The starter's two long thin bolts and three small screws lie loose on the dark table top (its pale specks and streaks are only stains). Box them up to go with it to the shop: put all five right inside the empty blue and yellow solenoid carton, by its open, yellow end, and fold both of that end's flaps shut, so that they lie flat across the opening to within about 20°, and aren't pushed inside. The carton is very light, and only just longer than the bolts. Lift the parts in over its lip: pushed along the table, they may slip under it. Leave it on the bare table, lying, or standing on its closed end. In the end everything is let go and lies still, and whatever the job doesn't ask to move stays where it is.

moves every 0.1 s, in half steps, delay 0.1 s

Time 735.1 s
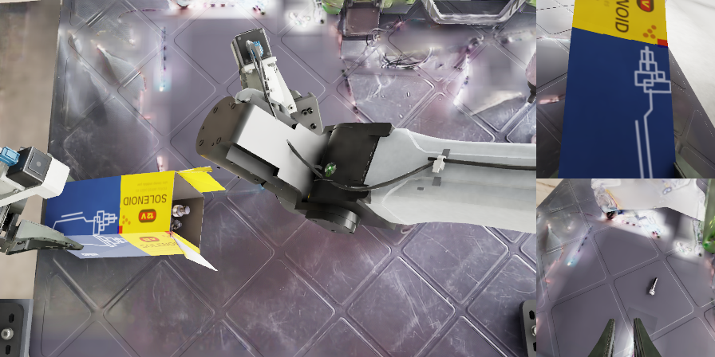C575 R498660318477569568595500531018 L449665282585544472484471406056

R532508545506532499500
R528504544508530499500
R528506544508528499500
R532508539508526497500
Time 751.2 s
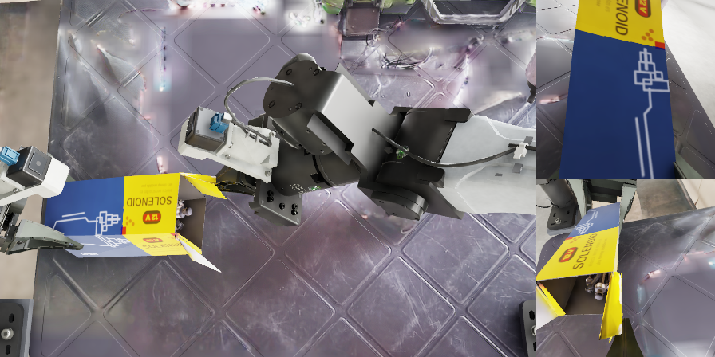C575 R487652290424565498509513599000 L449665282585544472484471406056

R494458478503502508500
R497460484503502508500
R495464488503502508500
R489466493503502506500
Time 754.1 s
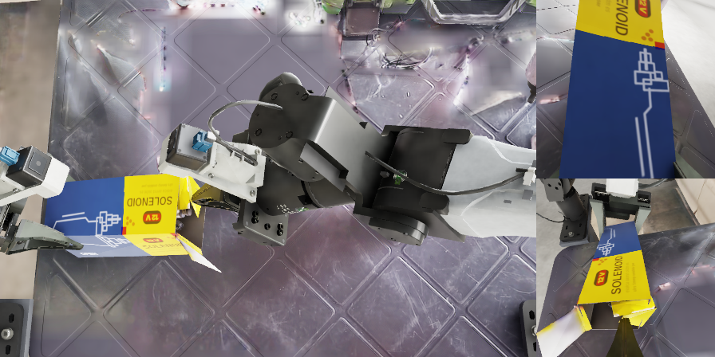C575 R483645285421561500508511599000 L449665282585544472484471406056

R577492465501500506500
R580506455500500502500
R558524435
R537534422495502492500
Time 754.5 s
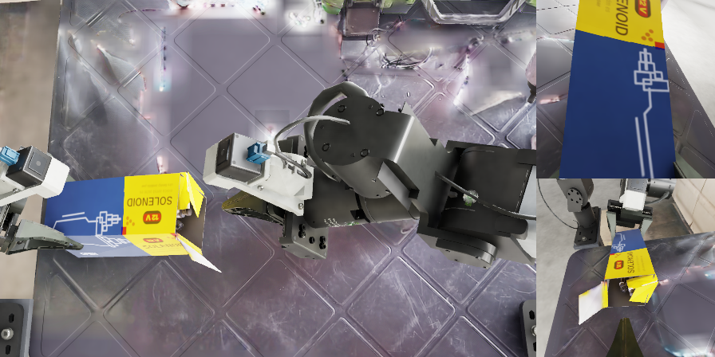C575 R494639279416555500507510599000 L449665282585544472484471406056

R521538438495502490500
R517544442497508490500
R511544439499510490500
R512544451499508488500
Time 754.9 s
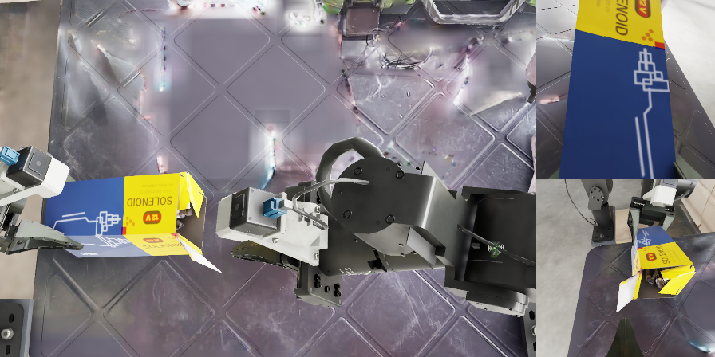C575 R494640266416554497504511599000 L449665282585544472484471406056

R494548478499510490500
R476556498499512490500
R458572500499508488500
R448578505499506486500
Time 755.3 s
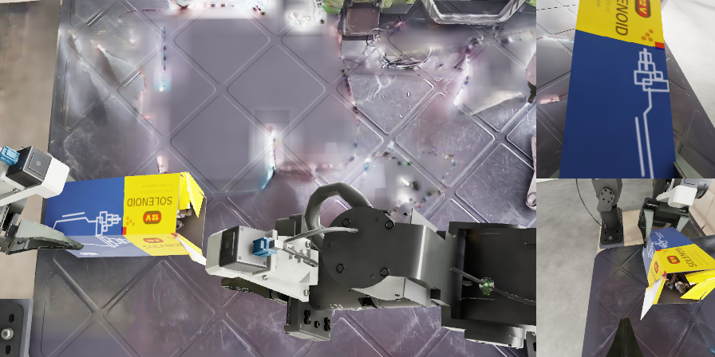C575 R490643263416554498505512599000 L449665282585544472484471406056

R462552505501506490500
R482534502501504492500
R498524518501504492500
R505522534501504492500
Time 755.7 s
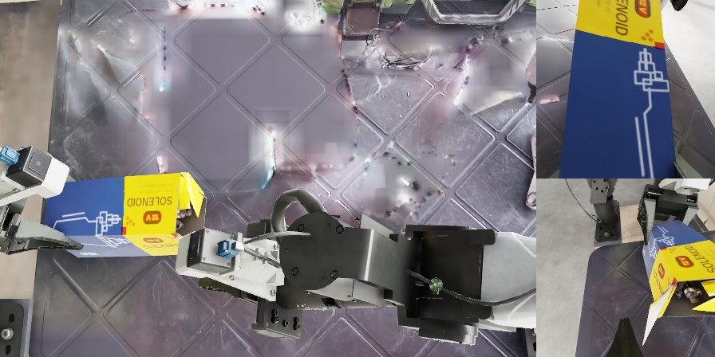C575 R486646263417555499506512599000 L449665282585544472484471406056

R512522547501502492500
R517520553501502492500
R515514551501498494500
R510510543501496494500
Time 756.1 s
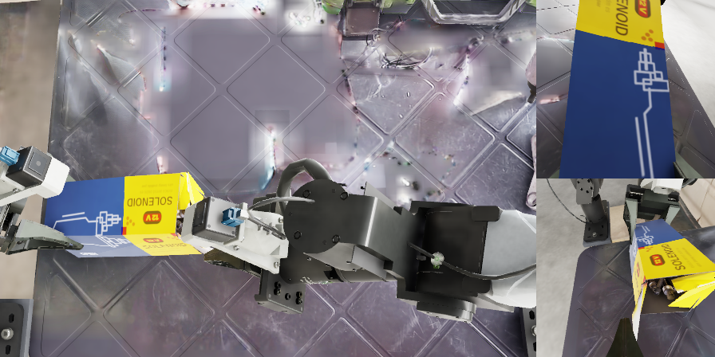C575 R488647272418557501510512599000 L449665282585544472484471406056

R504506528502496496500
R498508522502496496500
R494514519502496496500
R492516523
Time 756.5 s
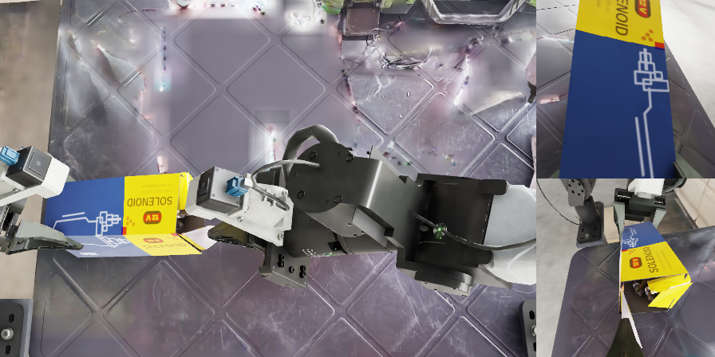C575 R488644277417556501509512599000 L449665282585544472484471406056

R494524521501496494500
R497534512499498490500
R497540512499498490500
R495540512499498490500
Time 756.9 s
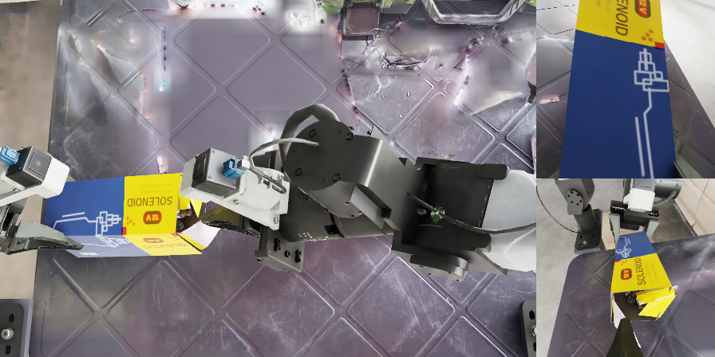C575 R486643279416554501508512599000 L449665282585544472484471406056

R493540517499498490500
R493538515499498490500
R495536510499498490500
R498538504499498490500
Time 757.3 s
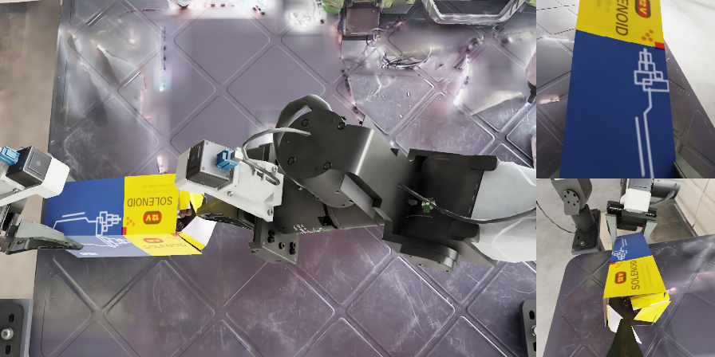C575 R485643281416555500508512599000 L449665282585544472484471406056

R500538504499500490500
R502538504499500490500
R502538504499500490500
R502538504499500490500
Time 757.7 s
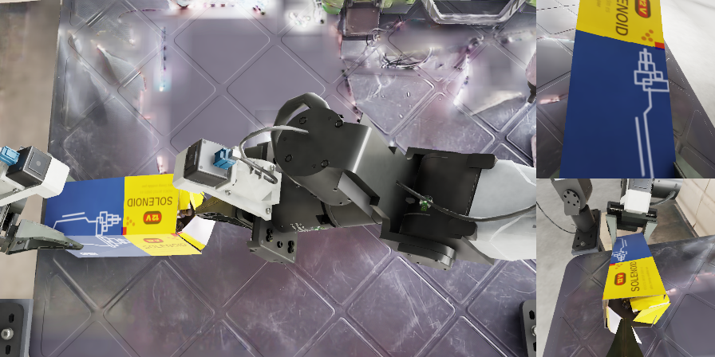C575 R485644281417555500508512599000 L449665282585544472484471406056

R502532504499500492500
R502518502
R502508502
hold
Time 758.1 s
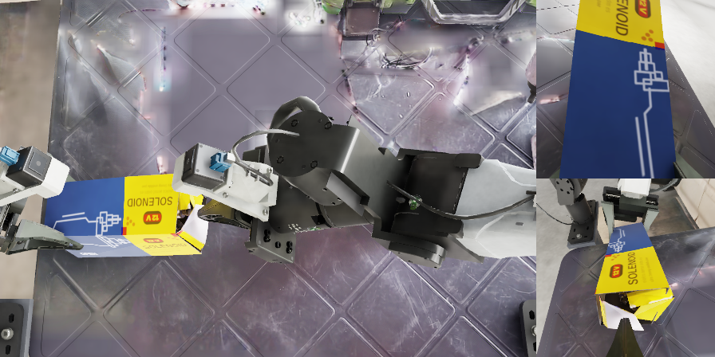C575 R485647281418558500508512599000 L449665282585544472484471406056

R502504502
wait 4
R526486498
R552472495
R550464496
R553440491503498508500 L504506500497500512500
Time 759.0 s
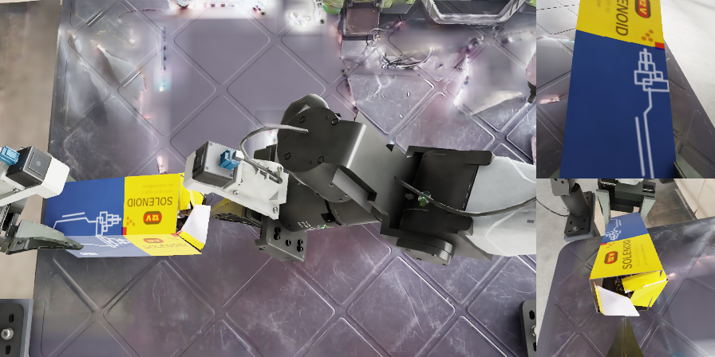C575 R490646282420560501510512599000 L449665282585544472484471406056

R555442487503496506500 L508510499496500524500
R551454485 L506510499494498527500
R543454486503496506500 L504510502494496527500
R539462485 L505510506494494525500
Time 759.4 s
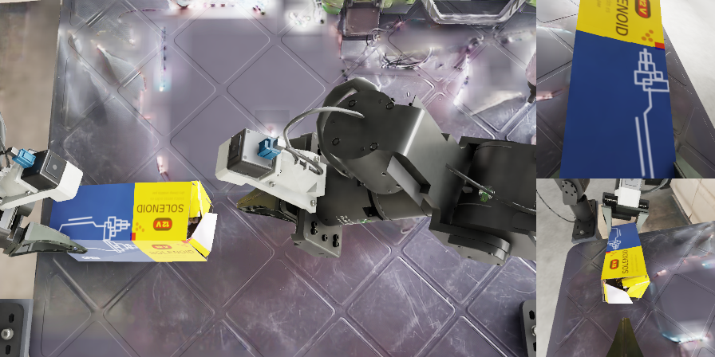C575 R496639282419559501509511599000 L450666281581551470486468407056

R537466487 L505508508496496522500
R531468489 L505504510498496520500
R527474490 L505500514499496516500
R523478488 L505498514503496512500
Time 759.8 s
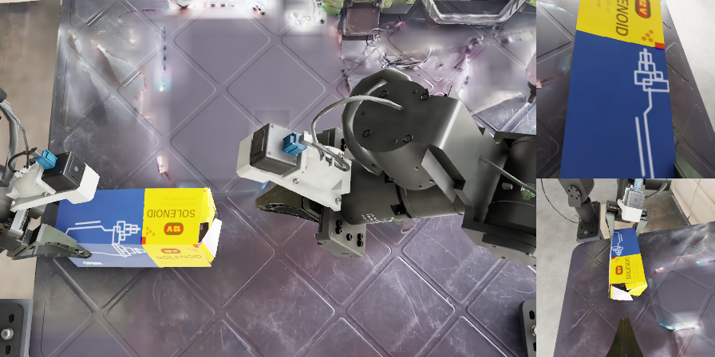C575 R501634281420559501509511599000 L450668280574559468490462408056

R517484488 L507502513502498520500
R513488491 L509506513500498526500
R511492491 L507504515502498524500
R509492491 L503508514501496516500
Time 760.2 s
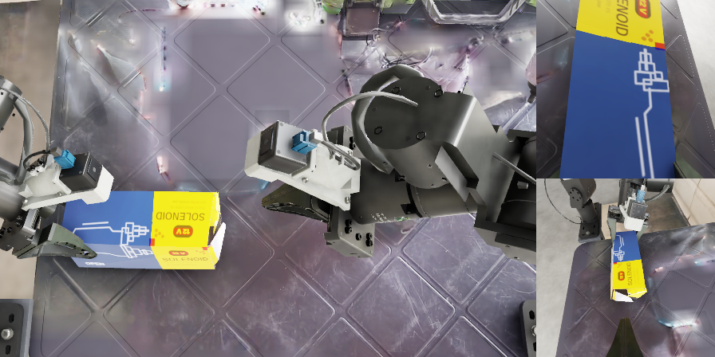C575 R502633281419559501509511599000 L451669280567566467494460408056

R509492491 L503510512501496510500
R509492491 L503506512503496506500
R509496491 L503504508
R505500493 L503502506
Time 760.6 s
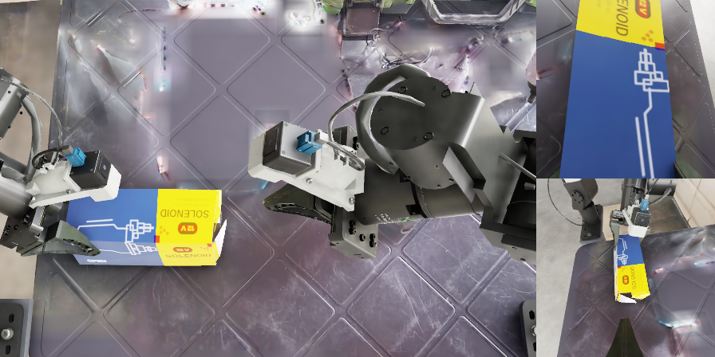C575 R503632280418558500508511599000 L451670281566568468497460408056

R504504496 L503500506
L502500504
L502500504
L502500504502500500529
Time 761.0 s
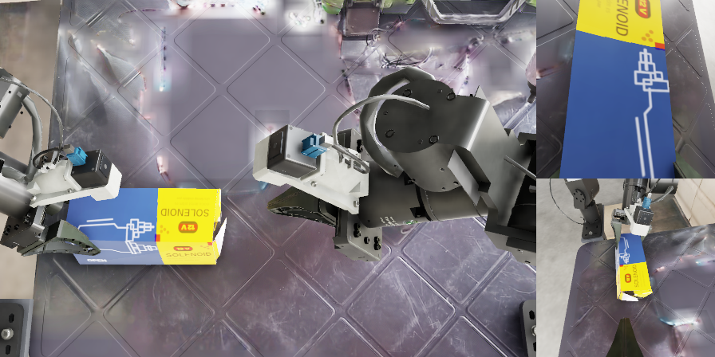C575 R503632280419558500508511599000 L451671281565569468497460408056

L502500504502500500529
L502500502500500500514
hold
hold
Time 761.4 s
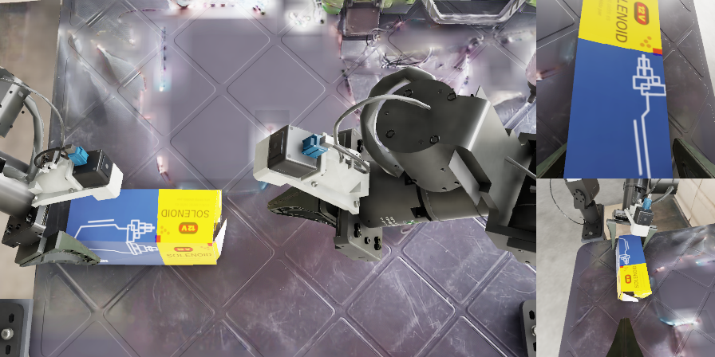C575 R503632280419558500508511599000 L451671281565569469497461408084

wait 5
L479476510
L457452518
L443436533508502497500
L439430542518506494500
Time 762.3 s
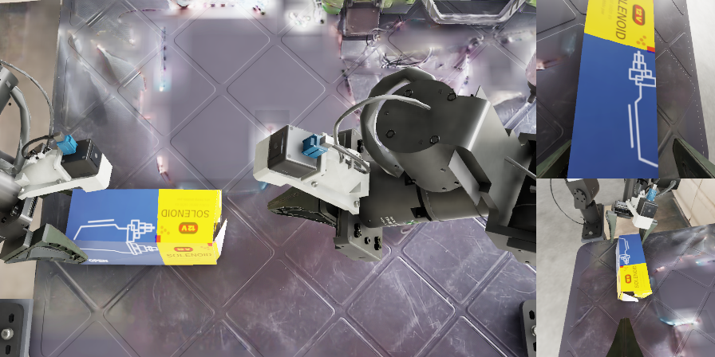C575 R503632280419558500508511599000 L446664282565568465501453412084

L437430540522510494500
L435432538522512496500
L454458526522512498500
L473486514520512498500
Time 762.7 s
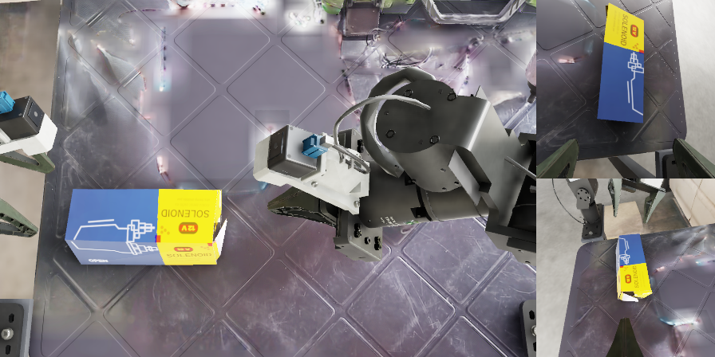C575 R503632280419558500508511599000 L438652288567567468500457409084

L486502499510510501500
L488502495504506502500
L490502497
L490502497
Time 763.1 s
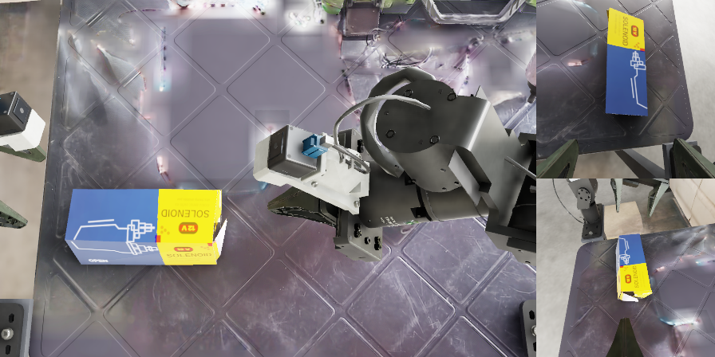C575 R503632280419558500508511599000 L437652289566568468496461408084

L492502499
L496500498
hold
hold
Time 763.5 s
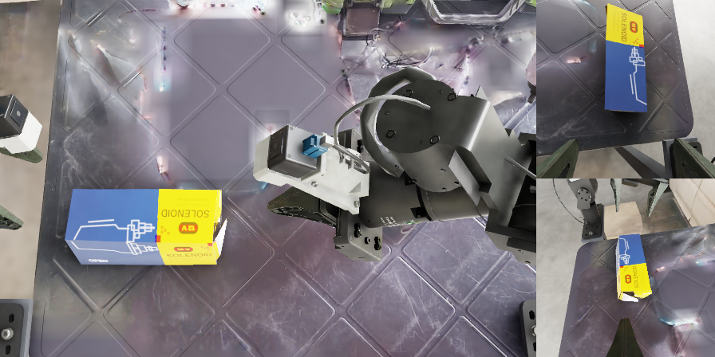C575 R503632280419558500508511599000 L436653288565569468496461408084

hold
hold
hold
hold
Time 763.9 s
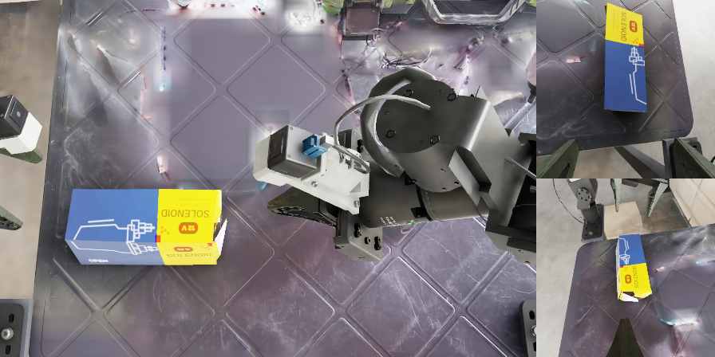C575 R503632280419558500508511599000 L436653288565569468496461408084

hold
hold
hold
hold
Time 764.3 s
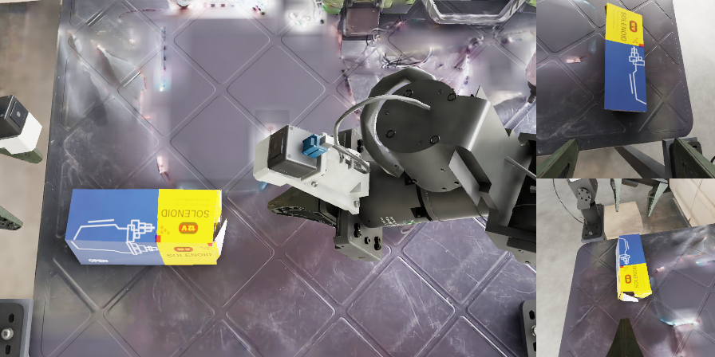C575 R503632280419558500508511599000 L436653288565569468496461408084

hold
hold
hold
hold
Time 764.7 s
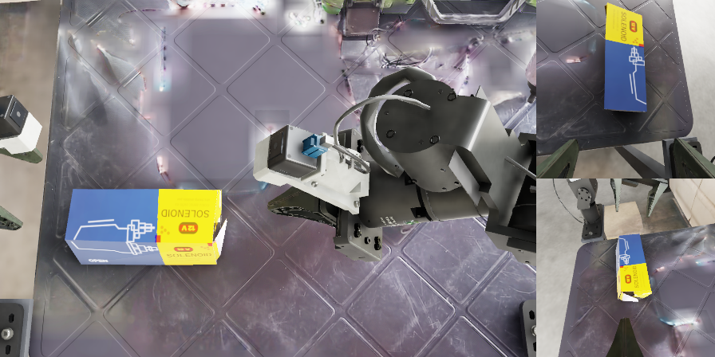C575 R503632280419558500508511599000 L436653288565569468496461408084

done
